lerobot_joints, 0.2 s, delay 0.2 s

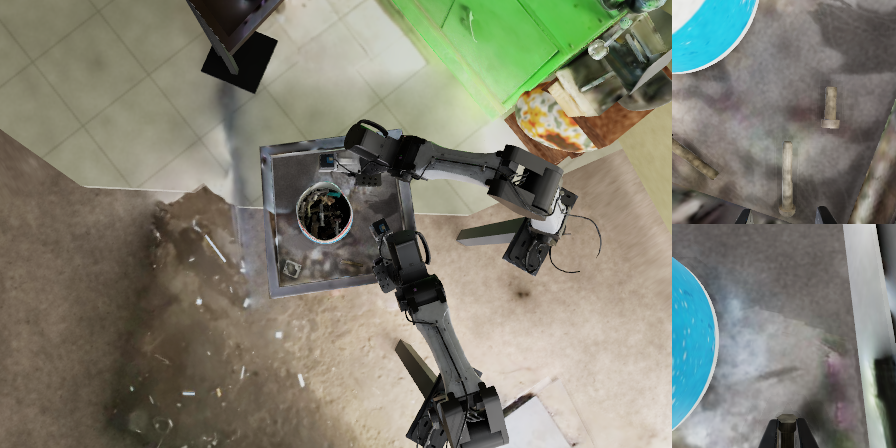R joints 8 115 70 -16 -13 -21, 454 -129 14, 44 28 -85, 53 -85 -1, 11. L joints -43 96 58 -34 -7 -6, 276 5 49, 32 -12 -94, -56 -82 -9, 36. Camera 377 57 1426, 3 -5 -100, -87 -49 0
{"right_j1.pos": 7.8, "right_j2.pos": 114.8, "right_j3.pos": 69.6, "right_j4.pos": -15.5, "right_j5.pos": -12.7, "right_j6.pos": -20.6, "right_grip.pos": 12, "left_j1.pos": -42.7, "left_j2.pos": 95.7, "left_j3.pos": 58.1, "left_j4.pos": -33.9, "left_j5.pos": -7.3, "left_j6.pos": -6.4, "left_grip.pos": 38}

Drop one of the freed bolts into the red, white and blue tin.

{"right_j1.pos": 7.6, "right_j2.pos": 116.2, "right_j3.pos": 68.2, "right_j4.pos": -17.3, "right_j5.pos": -11.1, "right_j6.pos": -20.5, "right_grip.pos": 0, "left_j1.pos": -42.9, "left_j2.pos": 96.4, "left_j3.pos": 58.6, "left_j4.pos": -30.2, "left_j5.pos": -9.4, "left_j6.pos": -7.4, "left_grip.pos": 37}
